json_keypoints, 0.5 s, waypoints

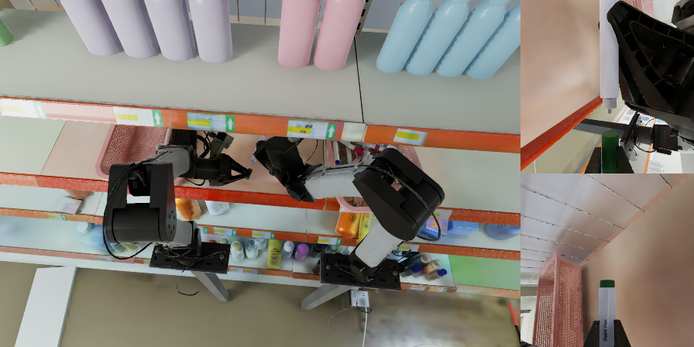R 316 66 108, 77 45 -45, -13 -59 -80, 12. L 220 103 105, 20 -89 -41, -12 -44 89, 13. Camera -180 34 844, 48 3 -88, 9 -100 1
{"right": {"points": [224.4, 11.2, 162.9, 318.5, 75.0, 121.3, 314.5, 56.0, 95.5]}, "left": {"points": [196.0, 209.4, 155.0, 217.6, 95.5, 120.1, 221.7, 110.1, 90.6]}}

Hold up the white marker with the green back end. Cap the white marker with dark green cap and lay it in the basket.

{"right": {"points": [211.9, 16.5, 159.5, 299.9, 82.6, 110.6, 297.8, 70.6, 94.7]}, "left": {"points": [205.1, 209.5, 159.6, 226.5, 98.5, 118.2, 229.9, 107.5, 100.7]}}
